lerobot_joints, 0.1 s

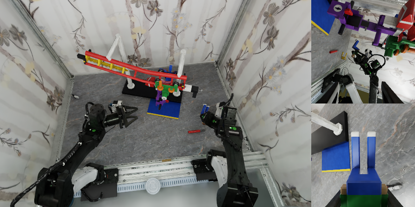R joints -16 42 32 -41 -23 24, 229 -303 133, 65 21 -73, -33 -79 -52, 51. L joints -19 64 32 16 53 -90, 249 75 231, 27 -94 -19, 24 -12 96, 61. Camera -129 -4 961, 50 -3 -86, -10 -99 -2
{"right_j1.pos": -16.3, "right_j2.pos": 41.7, "right_j3.pos": 32.1, "right_j4.pos": -40.9, "right_j5.pos": -22.6, "right_j6.pos": 24.0, "right_grip.pos": 53, "left_j1.pos": -19.1, "left_j2.pos": 63.9, "left_j3.pos": 32.4, "left_j4.pos": 15.9, "left_j5.pos": 53.5, "left_j6.pos": -89.9, "left_grip.pos": 63}

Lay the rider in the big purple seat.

{"right_j1.pos": -9.0, "right_j2.pos": 38.6, "right_j3.pos": 32.3, "right_j4.pos": -43.4, "right_j5.pos": -26.9, "right_j6.pos": 36.5, "right_grip.pos": 37, "left_j1.pos": -19.1, "left_j2.pos": 64.0, "left_j3.pos": 33.2, "left_j4.pos": 13.1, "left_j5.pos": 55.0, "left_j6.pos": -89.1, "left_grip.pos": 64}
